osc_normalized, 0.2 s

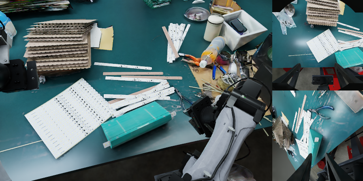R 159 -230 143, 55 22 -80, -73 -33 -60, 35. L 274 231 310, 49 0 -87, -2 -100 -1, 92. Camera -108 7 717, 57 -13 -81, -23 -97 -1

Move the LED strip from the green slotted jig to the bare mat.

[0.069, 0.030, -0.126, 0.060, -0.008, -0.080, 0.24, 0.000, 0.000, 0.000, 0.000, 0.000, 0.000, -1.00]
